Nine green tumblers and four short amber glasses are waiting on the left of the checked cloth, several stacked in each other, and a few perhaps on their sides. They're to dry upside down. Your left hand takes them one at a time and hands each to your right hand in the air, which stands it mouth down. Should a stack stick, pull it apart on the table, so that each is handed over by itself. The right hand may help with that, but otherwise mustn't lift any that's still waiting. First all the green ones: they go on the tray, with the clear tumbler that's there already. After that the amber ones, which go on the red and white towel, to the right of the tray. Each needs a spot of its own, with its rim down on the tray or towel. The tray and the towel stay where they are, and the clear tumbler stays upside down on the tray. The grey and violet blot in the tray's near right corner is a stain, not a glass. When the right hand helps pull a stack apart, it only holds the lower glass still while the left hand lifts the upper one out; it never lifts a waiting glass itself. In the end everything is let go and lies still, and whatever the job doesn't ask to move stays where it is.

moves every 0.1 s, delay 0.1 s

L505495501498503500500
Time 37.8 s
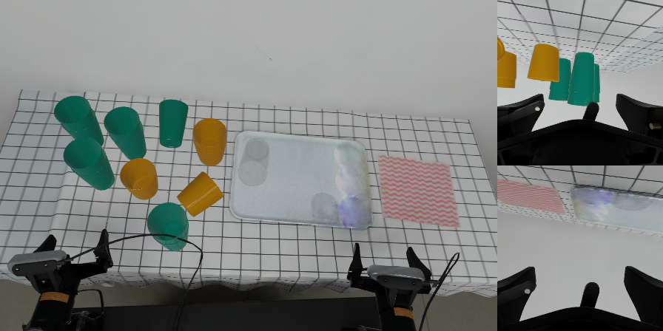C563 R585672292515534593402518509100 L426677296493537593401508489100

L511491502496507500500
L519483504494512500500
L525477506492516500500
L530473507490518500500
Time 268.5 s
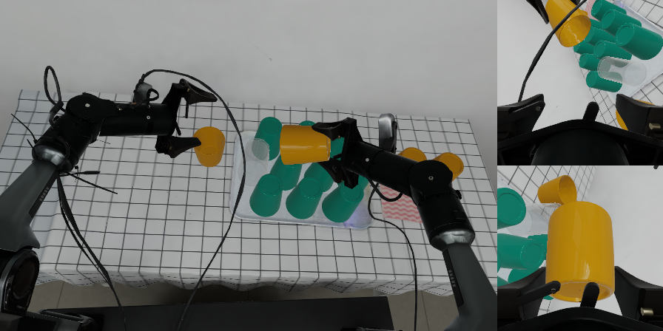C563 R549647337444556561470418549071 L489644348579549537468584457099

R535497495501501489490 L491515512504499514500
R543498496501501486490 L490518513505499516500
R530496496502500489490 L492515511504498513500
R531497496502500489490 L492515511504499513500
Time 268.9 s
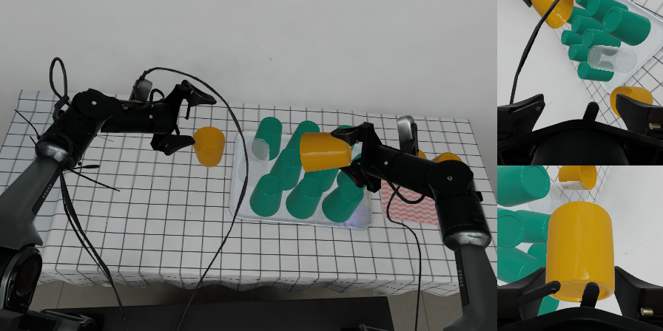C563 R560649336452564560461423551071 L487648350572558538456581461099

R535498496501501488490 L492516512505499514500
R542499496501501485490 L492518514506500516500
R531498497501501489490 L493514512505499513500
R532499497500500489490 L493514512505499513500
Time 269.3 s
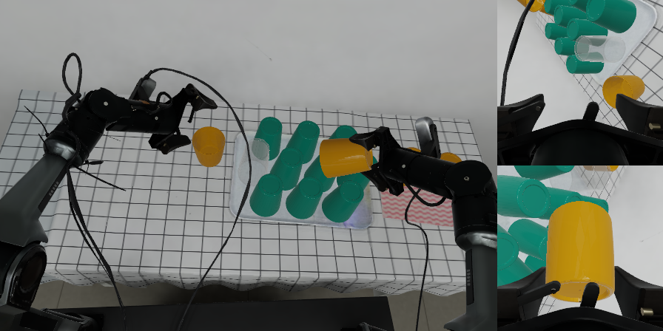C563 R571650334462570560452430552071 L486653352565566539444575465099

R536501496499500488490 L493515513505500514500
R543503496499501486490 L493517514506501516500
R532502497500501489490 L494514512505500512500
R533502497500500489490 L494514512505500512500
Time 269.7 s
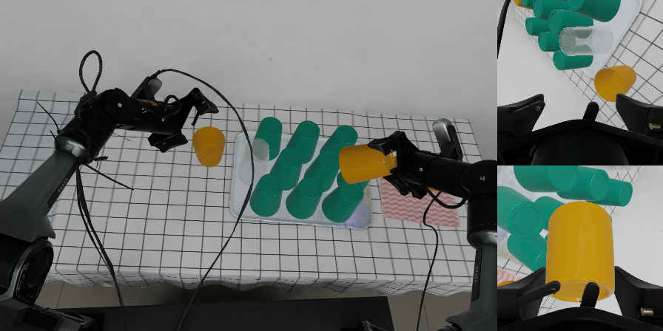C563 R583652333472576558444438555071 L485657353556573540434568469099

R537502498499500488490 L494514513506501513500
R544503497499500486490 L494516514507502515500
R532501498499500489490 L495512512506501512500
R532501497499500489490 L496512512506501512500
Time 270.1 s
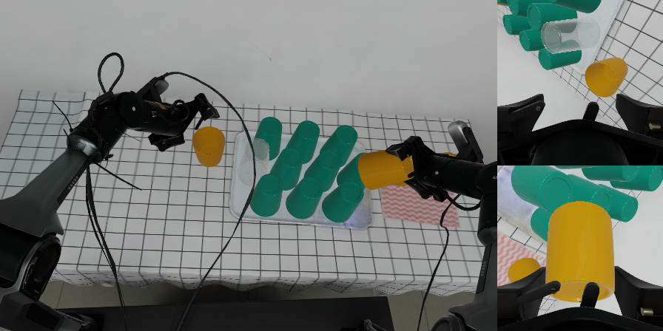C563 R594654332482581556437447556071 L484662355548578541424560474099

R537502497499500488490 L496512512506502513500
R544503497499501485490 L496514513507503515500
R533501498499501489490 L496510512506502511500
R535500499500501488490 L497510511506502511500
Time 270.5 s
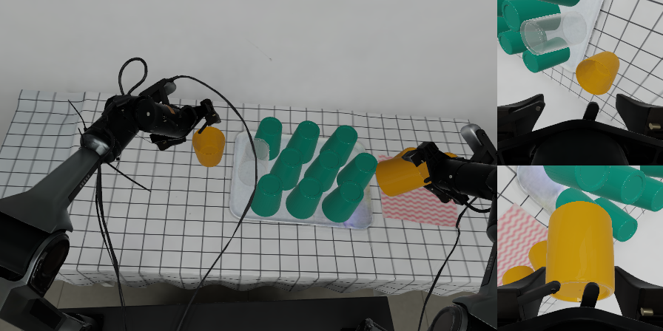C563 R605657330492585552431457558071 L484667356539582542416550479099

R540500500500501486490 L499510511507503512500
R548501499500501484490 L500511512508504514500
R537499500501501488490 L499508511507503511500
R537499500501501487490 L500506510507504511500
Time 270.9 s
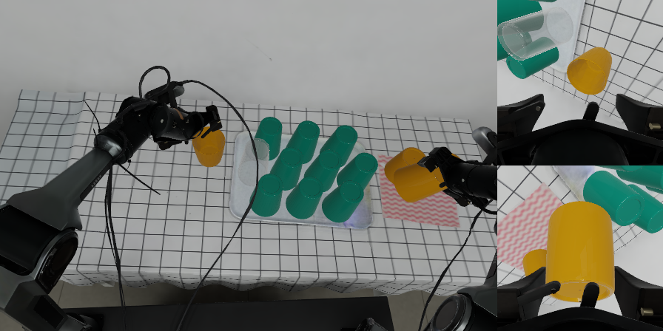C563 R616659328503587550426468560071 L484671358530585543410540485099

R541499500501501485490 L501505510508505512500
R548501499500502483490 L503505510508506513500
R537498500501502487490 L502504509507504510500
R537499500501501486490 L504502508507505510500
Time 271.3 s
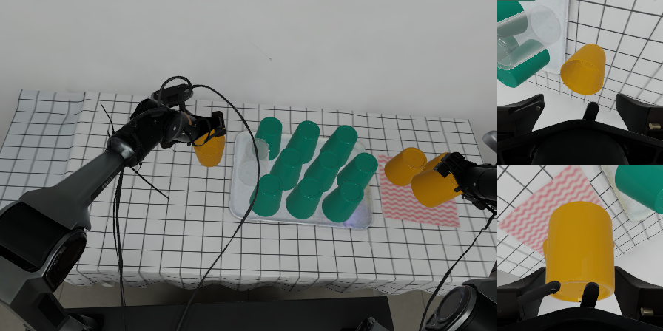C563 R628662327515587547423480561071 L484673358522586546405529492099

R540501500500501484490 L505501507508506512500
R544502499500501483490 L506501507509507513500
R540510499499500483490 L507502506510508516500
R532515500499499485490 L507501506510508517500
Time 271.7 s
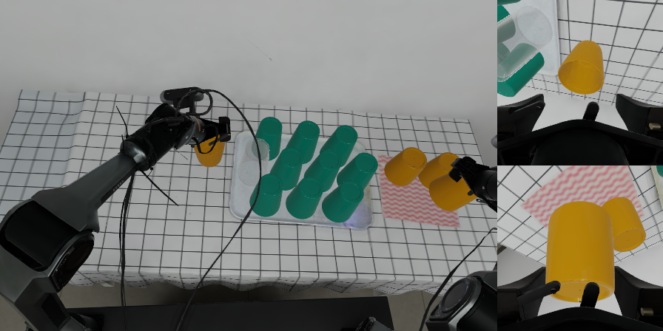C563 R639664327527585546421493561071 L486674359514585550401517500099

R522514500500499489490 L506501505508507513500
R514514500501499493490 L503504505506505510500
R509513501501500496490 L501506505504503507500
R508512501 L500508505503502506500
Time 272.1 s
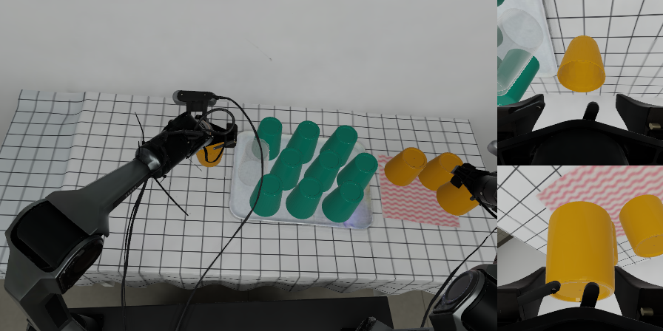C563 R643669327533583545420500560071 L488674359508583555400506507099

R506509501 L500508504503502505500
R505506501 L500509504502502503500
R505504501 L500510504502501502500
R504503501 L501512504
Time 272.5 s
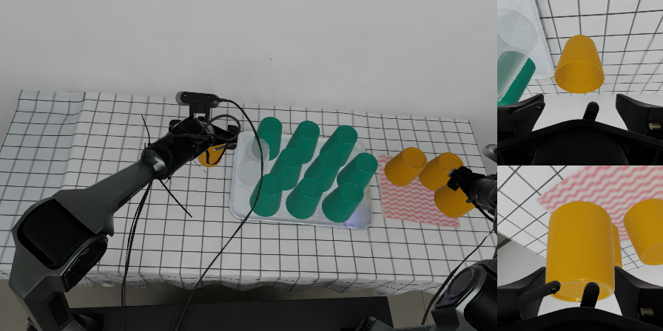C563 R644673327534583544420500560071 L488676360505583556400502507099

R504504500 L501512504
R504504500 L502512504
R503502501 L502510504502502501500
R503500501 L502507504502503501500
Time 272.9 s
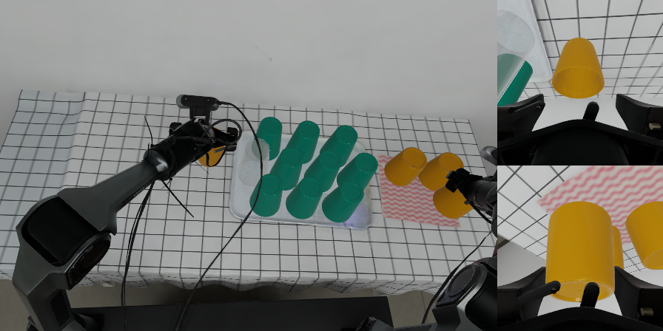C563 R645676327534583544420501560071 L488679360504583556400501506099

R503498501 L502505503502503501500
R503497500 L502503503
R502497500 L502503502
R502498500 L501503502
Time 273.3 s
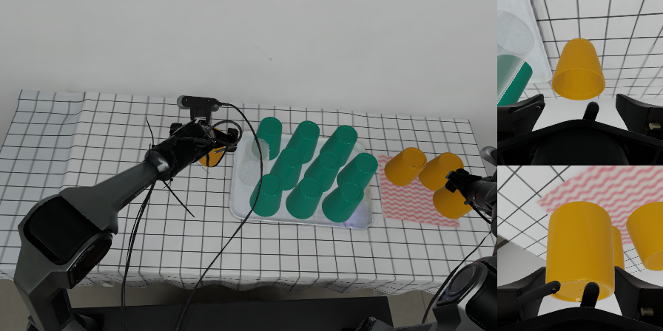C563 R645676327534583544420501560071 L488680360504583556400501507099

R502497500 L501503502
R502497500 L502503503
R503497501 L502502503
R502497501 L502502503
R502497501 L502502503
R503497500 L502502503
R502497500 L502502503
R502497501 L501502502
R503497500 L500502501
R503496501
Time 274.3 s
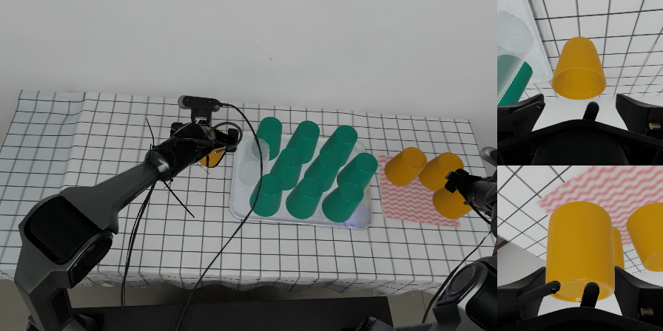C563 R645676327534583544420501560071 L488680361505582557400500509099

R502497501
R503497501
R503497501
R502497501
R502496501
R503496501
R503496501
R502496501
R502496501
R502496501
R506508502503501498490 L500510502499499499500
R509519504504501498490 L500520503
R510529504504501498490 L500527504
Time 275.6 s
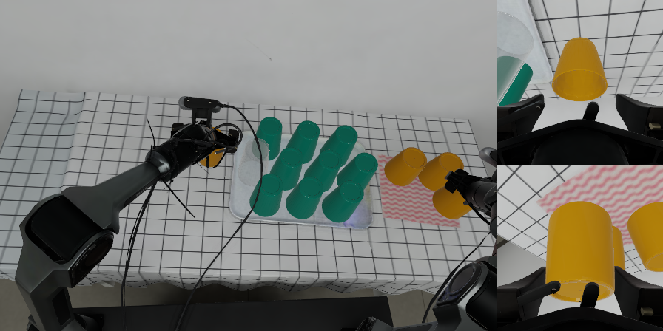C563 R645679328535582545420501560071 L489683361506582557400500509099

R510532503503501498490 L500529505
R510527502503501498490 L500524505
R509521502502501498490 L500518505
R508513501 L500512504
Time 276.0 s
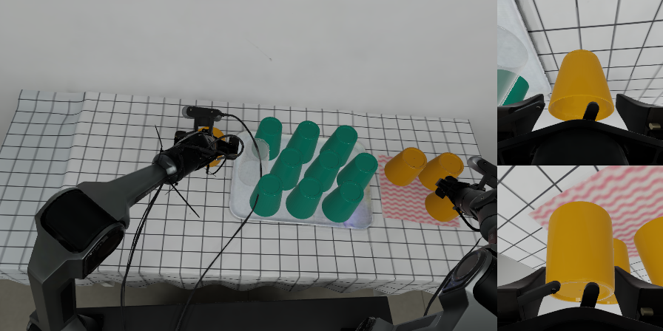C563 R647688329535582546419501559071 L489691362505583556400500510099

R507508500 L499508503
R505503499502502499521 L499504502500498499460
R504500499502502499521 L498501502500498499460
R504499498501502500517 L498499501500499499460
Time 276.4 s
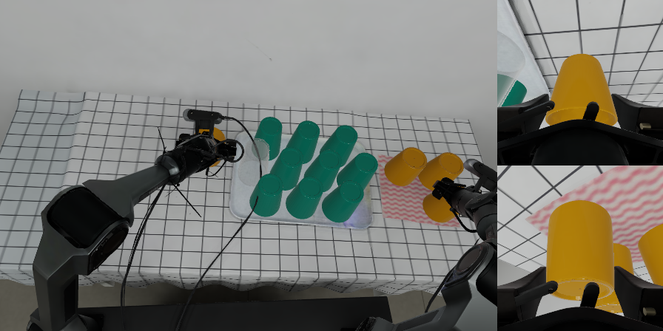C563 R648691330536580547420501560089 L489694362506582556400500509081

R503500497 L499499501500499499460
R502501497 L499499501500499499460
R502501497 L499499501500499499460
R502501497
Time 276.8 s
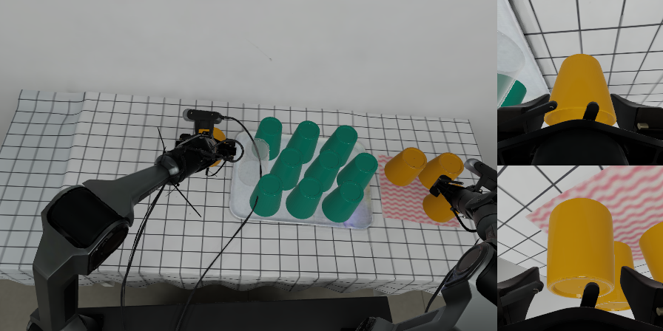C563 R648691330536580547420501560091 L489694362506582556400501509081

R499490497499500501500 L499488501
R496480496 L499476501501500500490
R494465495499501503500 L498468499499498494490
R493452496501502504500 L498461497499495487490
R482455497502502510500 L499460494498493482490
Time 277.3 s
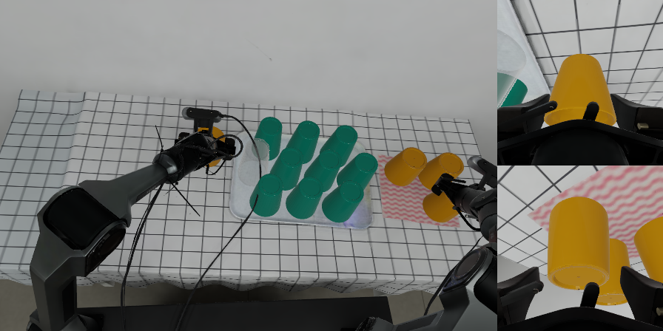C563 R646684329533582546420499560091 L488690361508584554400505508081

R471463497503501514500 L500463491498493480490
R469474498503501515500 L500471490498494483490
R465478500504501515509 L500475488497495484490
R461479501504500515509 L501475488497495484490
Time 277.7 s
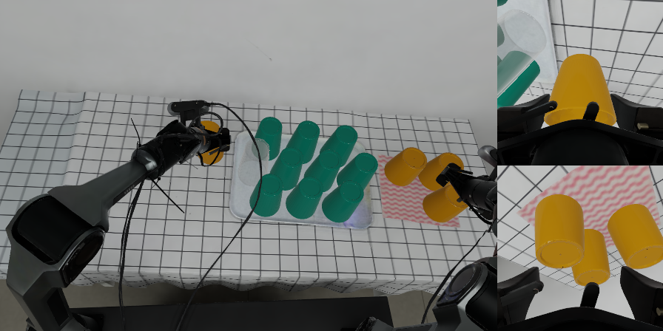C563 R637675329522585547422486561095 L488682358518584551402522499081

R456478502505500516500 L501474488498495483490
R453478503505499516500 L501473488498494483490
R453478503505499516500 L501472488498494483490
R453479503505499516500 L502472488498495483490
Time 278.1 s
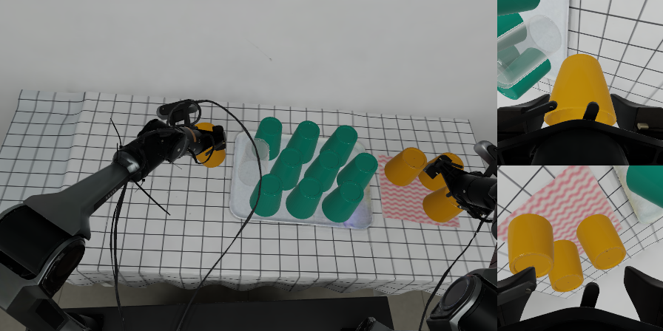C563 R626671330509586551425473560099 L487678354527583548407535492081

R466484502503499512500 L502477492500496488490
R465485501503499512500 L503478492499496488490
R461484501504499513500 L503477491498496487490
R455481501504499515500 L503474489498496484490
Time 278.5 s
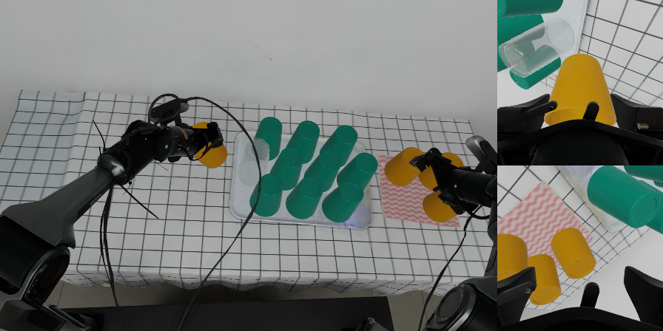C563 R613666331497584554430459559099 L487672351536580547414548485081

R464486500503499512500 L503478491499497488490
R463488499502499513500 L504478490498497488490
R459488499503499514500 L504477489497497487490
R454485499503499516500 L505474486496497484490
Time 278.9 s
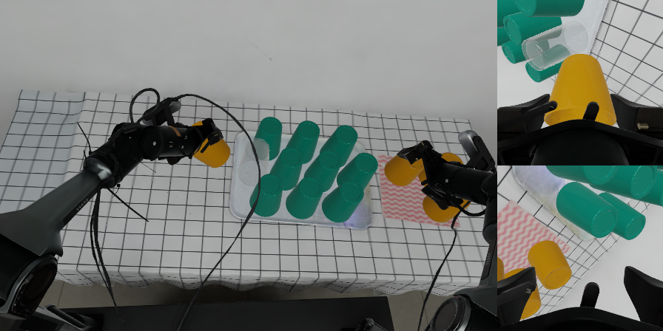C563 R602661333486580558436448557099 L488667348544577546421558480081

R464488498502499512500 L504478489497498488490
R464488498502498512500 L506478490497499487490
R459487498503498514500 L506477490497499486490
R454484498503498516500 L507475489496499484490
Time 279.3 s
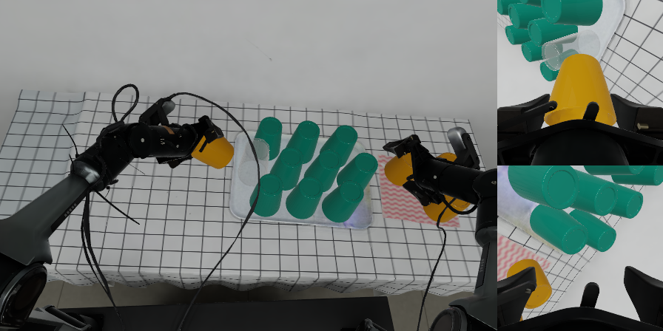C563 R591658334475576560443439554099 L489663345553573544430566474081

R464487498502498513500 L506478491498499488490
R464487498502498513500 L507478492498499487490
R460486498502498514500 L508477492497499486490
R454484498502498516500 L509475491496499484490
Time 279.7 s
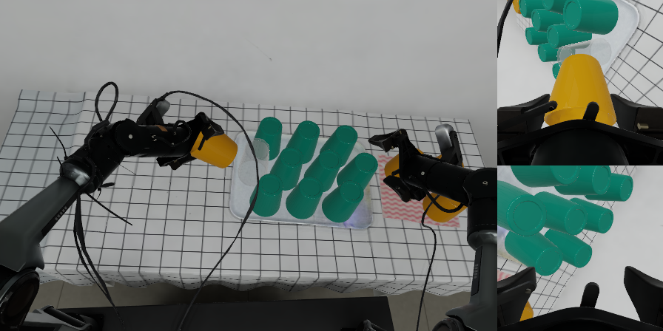C563 R579654335464570562451430552099 L490659344560567543440574469081

R465486498502499512500 L507478492498500487490
R466486498503499512500 L508478493498500487490
R463484499503499513500 L508477494497500486490
R458482500503499516500 L509475494496500483490
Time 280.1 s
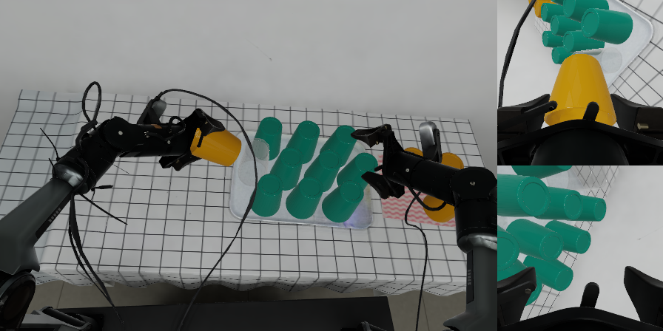C563 R567650335454563562460423549099 L492655343567561541450579464081

R469485500503499512500 L508478495498501487490
R469485500503500512500 L509477496498501486490
R465483500503500513500 L510476497498501485490
R458481500503499516500 L510475497497501483490
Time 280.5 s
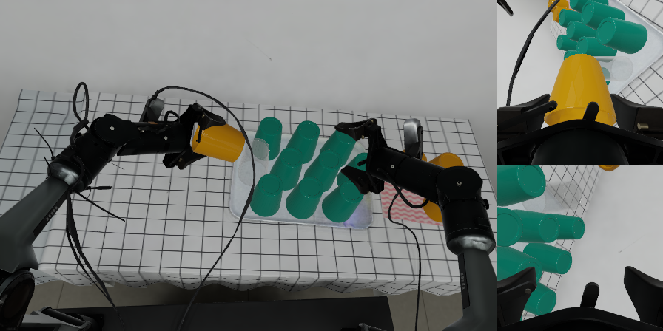C563 R556646336446555563470417547099 L494650343574554541462583460081

R470485499502499512500 L509479497498501487490
R470485499501499513500 L510481497497502487490
R466485500501500514500 L512481498496502485490
R459483500501499516500 L514479499496502483490
